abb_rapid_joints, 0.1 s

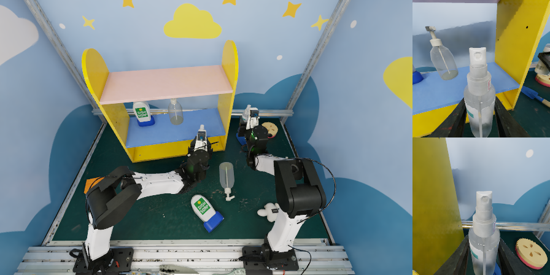R joints 6 107 55 52 2 0, 538 -262 223, 100 6 -1, 6 -100 0, 42. L joints -54 119 72 41 -50 -2, 428 -48 202, 100 -4 -7, -5 -100 -6, 42. Camera -52 -56 800, 63 -2 -78, -1 -100 2
T_ROB_R: MoveAbsJ [6.4,107.5,55.4,51.8,1.9,0.2], vmax, fine, tool0;
T_ROB_R: g_MoveTo 41.6;
T_ROB_L: MoveAbsJ [-53.5,119.2,72.1,40.8,-50.4,-1.7], vmax, fine, tool0;
T_ROB_L: g_MoveTo 41.7;

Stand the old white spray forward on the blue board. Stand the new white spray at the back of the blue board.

T_ROB_R: MoveAbsJ [6.3,107.2,55.2,51.7,1.8,0.0], vmax, fine, tool0;
T_ROB_R: g_MoveTo 0.0;
T_ROB_L: MoveAbsJ [-52.1,120.1,75.5,44.9,-48.9,0.0], vmax, fine, tool0;
T_ROB_L: g_MoveTo 0.0;
